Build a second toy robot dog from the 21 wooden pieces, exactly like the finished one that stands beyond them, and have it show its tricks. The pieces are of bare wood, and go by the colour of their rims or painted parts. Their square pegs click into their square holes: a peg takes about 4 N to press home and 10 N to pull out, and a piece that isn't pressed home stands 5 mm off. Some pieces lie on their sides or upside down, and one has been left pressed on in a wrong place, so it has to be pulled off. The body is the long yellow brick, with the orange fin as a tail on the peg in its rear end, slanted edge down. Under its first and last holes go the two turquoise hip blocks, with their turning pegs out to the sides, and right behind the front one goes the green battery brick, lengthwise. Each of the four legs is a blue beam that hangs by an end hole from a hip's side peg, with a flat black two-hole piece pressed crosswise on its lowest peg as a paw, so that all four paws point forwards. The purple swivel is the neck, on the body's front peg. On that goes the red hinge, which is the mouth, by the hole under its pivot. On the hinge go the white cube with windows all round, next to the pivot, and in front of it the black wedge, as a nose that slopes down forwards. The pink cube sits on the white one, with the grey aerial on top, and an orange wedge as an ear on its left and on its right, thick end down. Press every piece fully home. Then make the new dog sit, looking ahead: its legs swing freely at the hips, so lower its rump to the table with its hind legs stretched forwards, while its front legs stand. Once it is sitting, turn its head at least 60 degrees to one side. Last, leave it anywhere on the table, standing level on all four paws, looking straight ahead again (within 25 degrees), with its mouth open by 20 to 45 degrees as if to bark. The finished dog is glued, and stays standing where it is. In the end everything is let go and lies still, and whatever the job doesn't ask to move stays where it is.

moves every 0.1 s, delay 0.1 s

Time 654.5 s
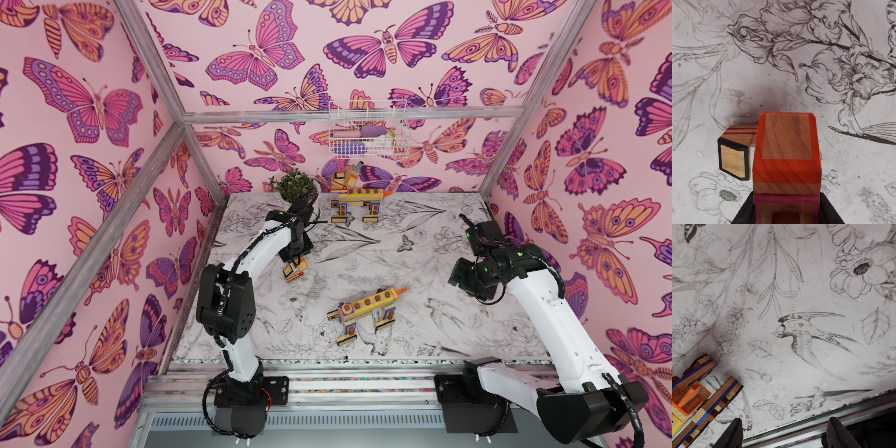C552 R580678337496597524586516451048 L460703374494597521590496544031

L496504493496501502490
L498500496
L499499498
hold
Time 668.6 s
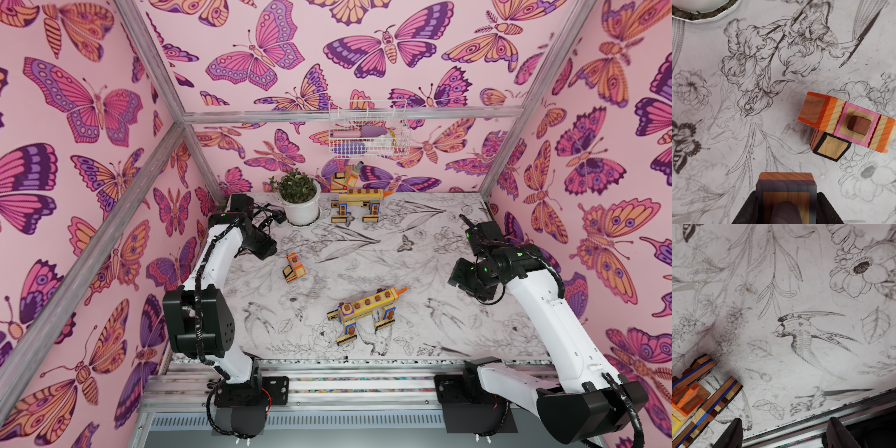C552 R580678337496597524586516451048 L444692375522592532572507430030

L542516496499526499490
L526520497499516498490
L512517495499508498490
L506516493498504498490
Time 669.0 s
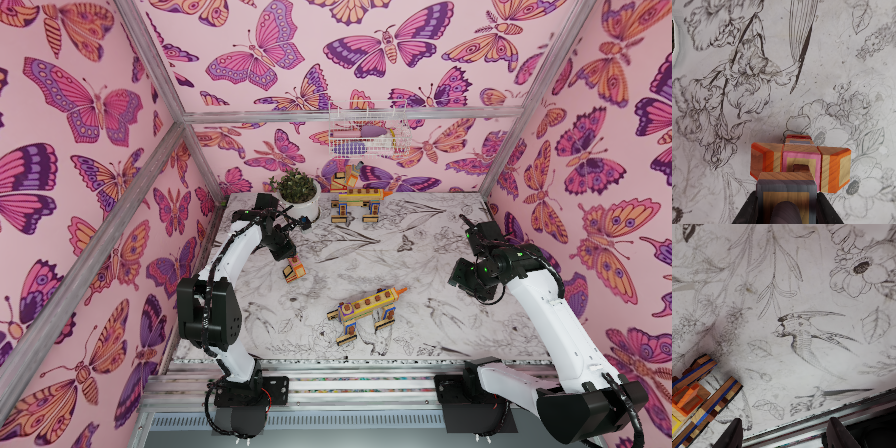C552 R580678337496597524586516451048 L461695374530592524547508412030

L504513493497503498490
L504509494498503498490
L504507494498503498490
L504506493498503498490
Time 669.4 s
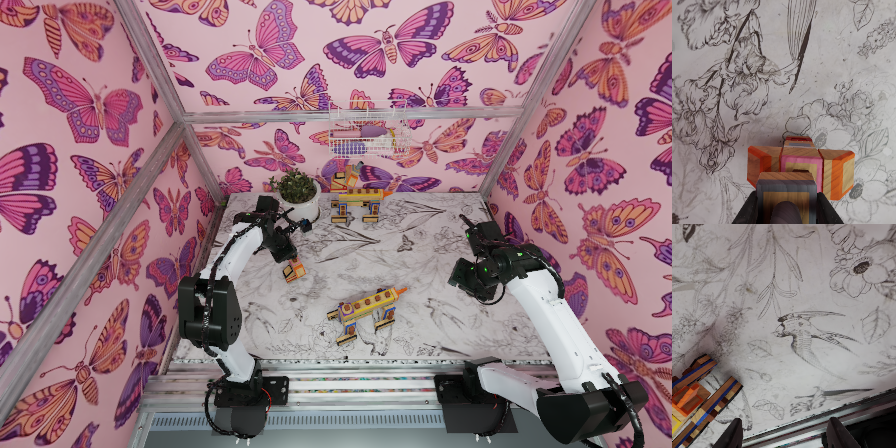C552 R580678337496597524586516451048 L461697374530592524546508411030

L504506493497502498490
L503506493497502498490
L503505493497502498490
L502503495498502498490
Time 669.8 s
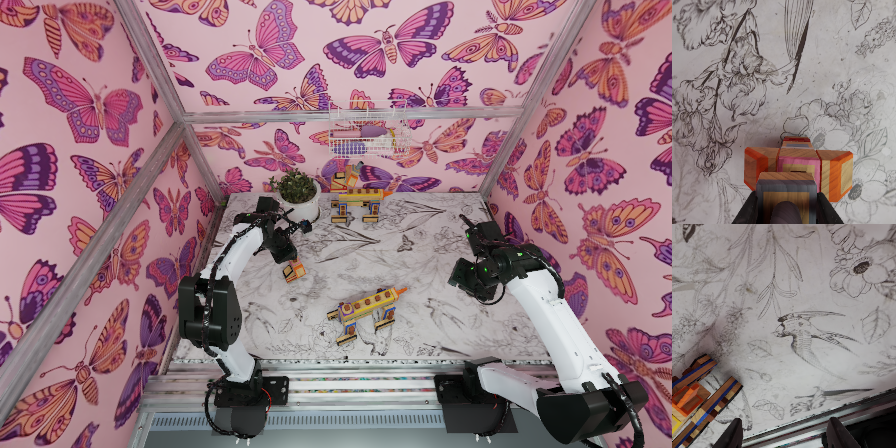C552 R580678337496597524586516451048 L462698373531592523545507411030

L502502496
L501501497
L501501498
hold
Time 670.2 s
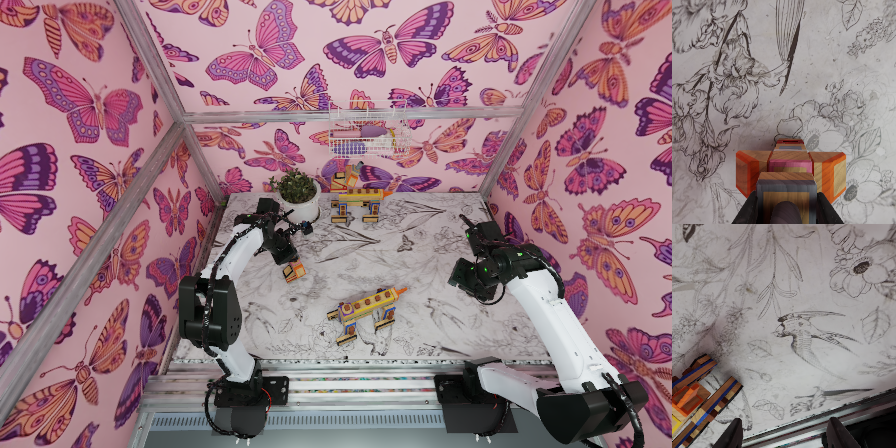C552 R580678337496597524586516451048 L462698373533592522543506410030

hold
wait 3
L500501501499499501490
L500503501
L500502501
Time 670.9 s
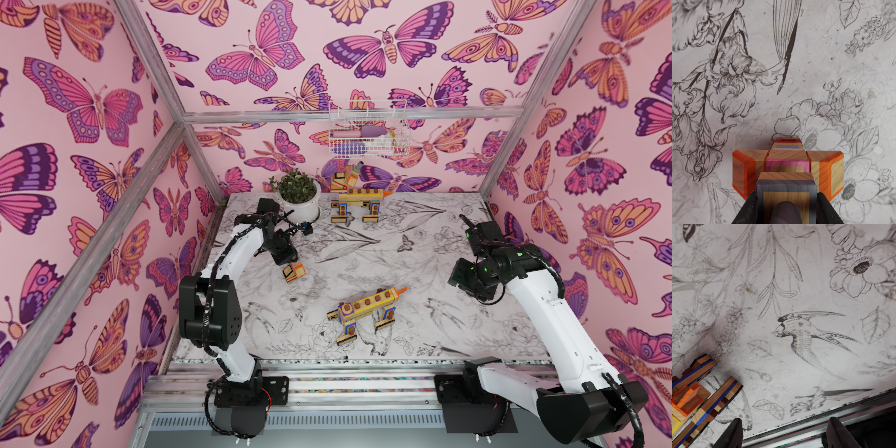C552 R580678337496597524586516451048 L462699372533592521543505410030

L499500502
L499499502
L499499502
L499499502
L499499502
L499499502
L499499502
L499499502
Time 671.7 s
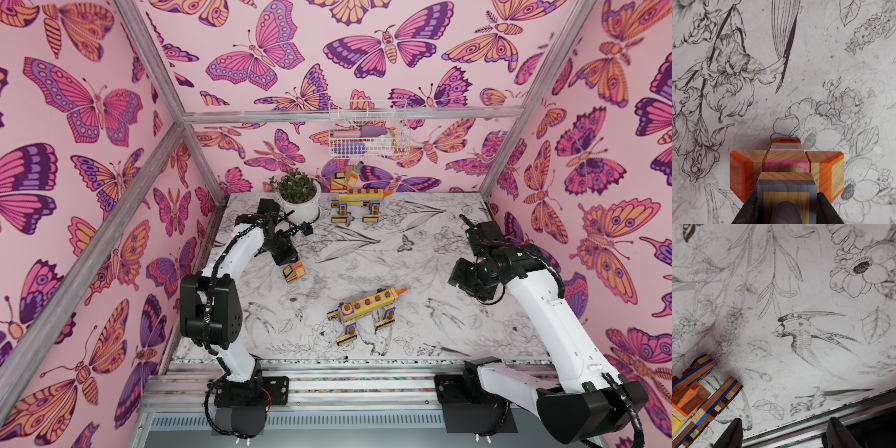C552 R580678337496597524586516451048 L462700372533592520543504410030

L499499502
L499498502
L500498501
L500498501
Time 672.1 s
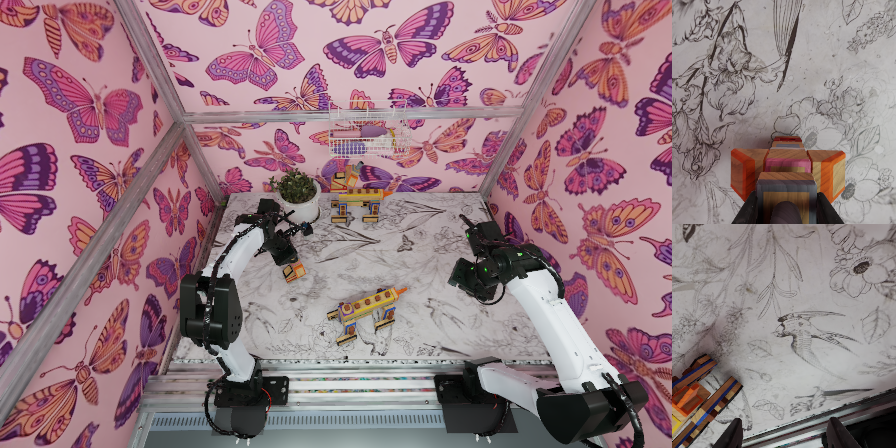C552 R580678337496597524586516451048 L462700372532593520544504410030

L500498501
L500498501
L500498501
L501498501
L502498501
L502498501
L501498501
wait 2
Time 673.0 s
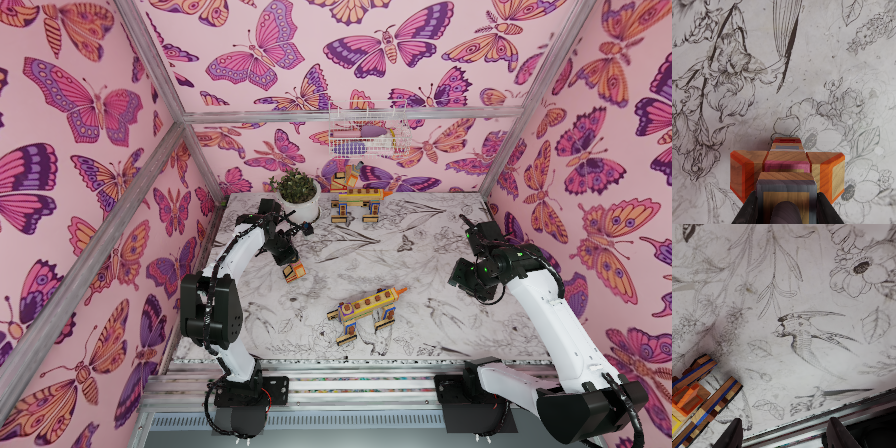C552 R580678337496597524586516451048 L463700372532593520544504410030

hold
L500501501499500500490
L500505500
L500508499497500500490
L500512499496500501490
L500511498496500501490
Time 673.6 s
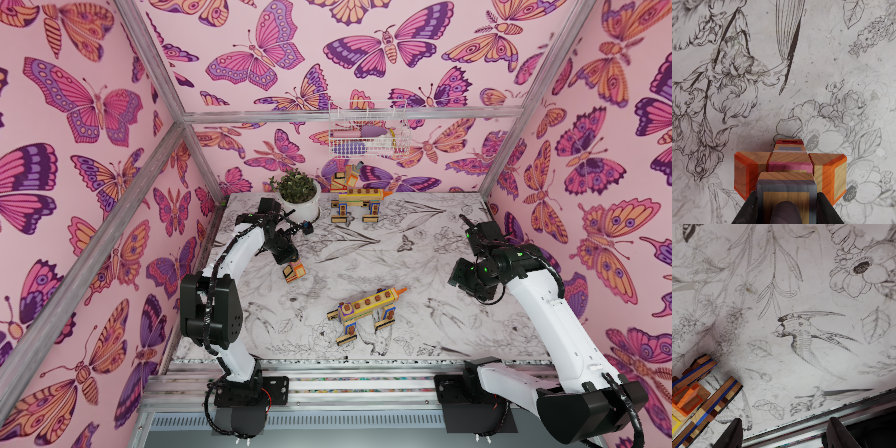C552 R580678337496597524586516451048 L463700373532592520544504410030

L500509499497500500490
L500507498
L500507498
L500507498
L500507498
L500507498
L500507498
L500507498
L500506498
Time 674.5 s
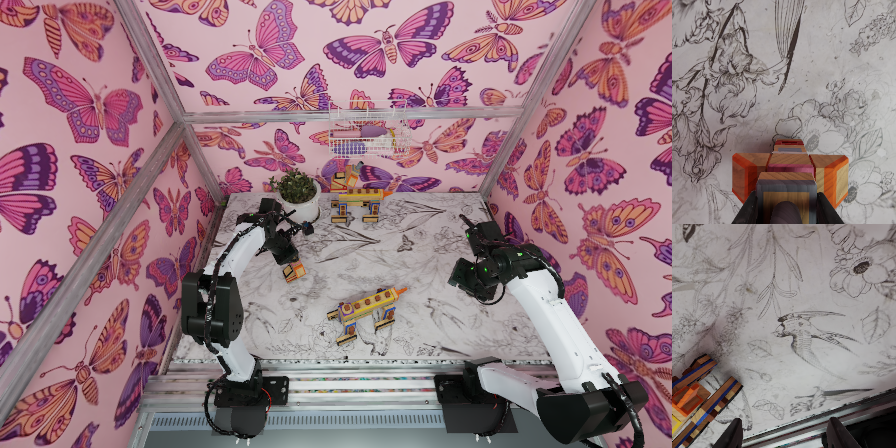C552 R580678337496597524586516451048 L463700373532593520544504410030

L500506498
L499506497
L499507497
L498507497497500501490
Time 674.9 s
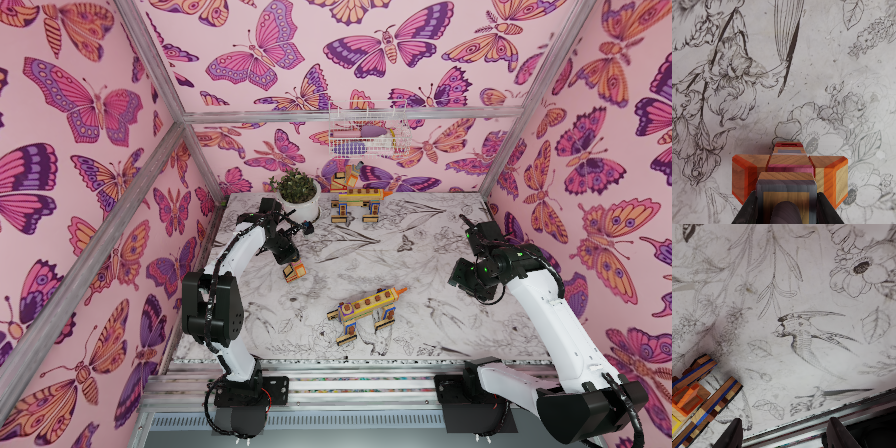C552 R580678337496597524586516451048 L463700373533592520544503410030

L499500496499500501490
L499494495501500501490
L498494495
L498495495
L498495495
L498495495
L498495495
L498495495
L498495495
L499495496
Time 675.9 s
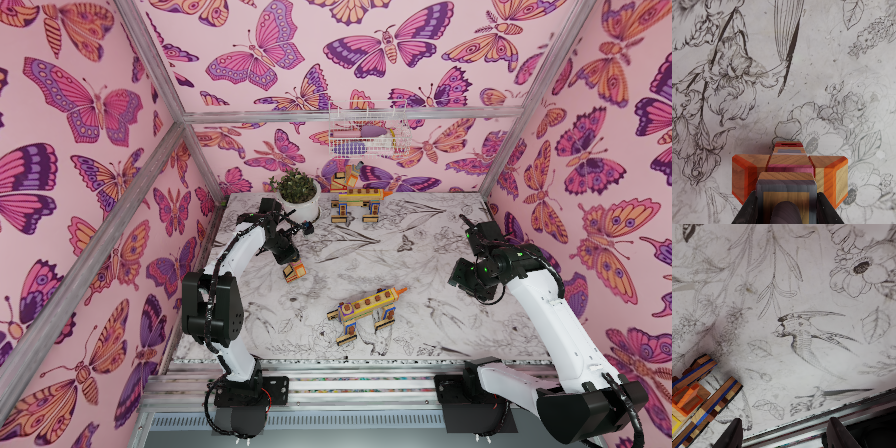C552 R580678337496597524586516451048 L463700373533592520544504410030

L500495498
L500495498
L500494500
L501494501
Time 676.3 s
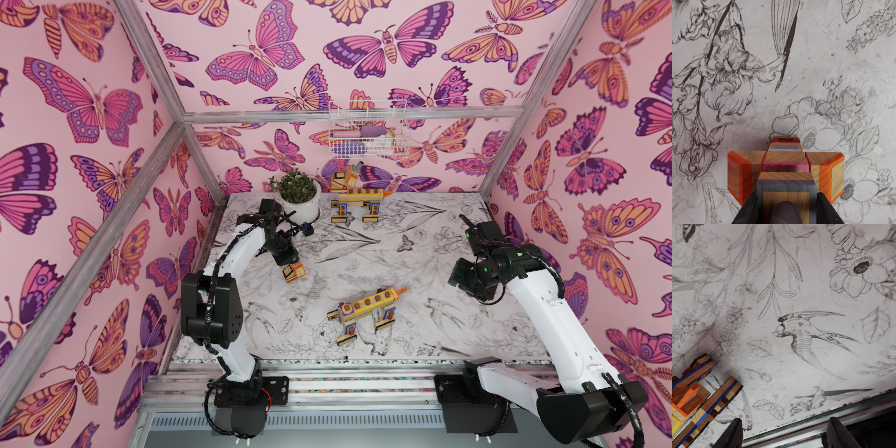C552 R580678337496597524586516451048 L462700372532593519544503410030

L501495502
L501497502
L501498502
L501498503
L501498502
L501498502
L501498502
L501498502
L501498502
L501498502
L501498502
L501498502
L501502502499500500490
L501505502
L501509501497500500490
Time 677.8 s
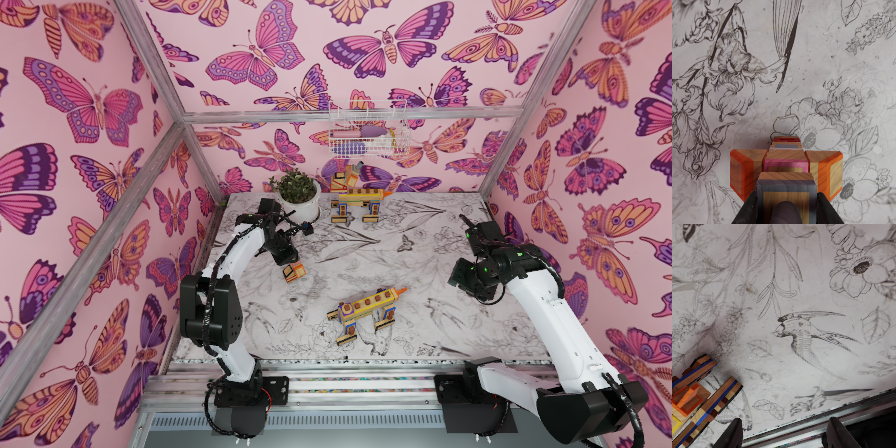C552 R580678337496597524586516451048 L463699372532593520544504410030

L501512500496501500490
L501512500496501500490
L501512500496501500490
L501512500496501500490
L501511500496501500490
L501511500496501500490
L500510499497501500490
